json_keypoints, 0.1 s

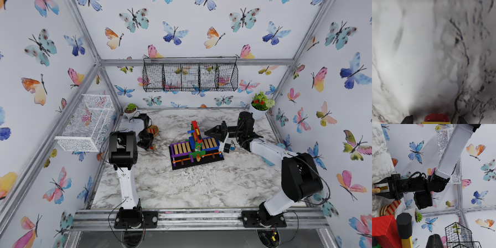R 321 -36 267, -4 100 -4, 16 4 99, 0. L 398 305 15, -3 -2 -100, 96 -29 -2, 39. Camera -117 68 881, 63 0 -78, -1 -100 0
{"right": {"points": [326.3, -156.0, 271.6, 319.8, -36.6, 257.2, 323.1, -35.7, 276.9]}, "left": {"points": [401.5, 307.8, 134.8, 426.5, 296.5, 14.3, 369.7, 314.0, 15.5]}}

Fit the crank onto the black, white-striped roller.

{"right": {"points": [326.5, -155.9, 271.8, 320.0, -36.5, 257.4, 323.3, -35.6, 277.1]}, "left": {"points": [401.4, 307.8, 139.3, 424.3, 298.2, 19.2, 375.8, 313.1, 19.5]}}
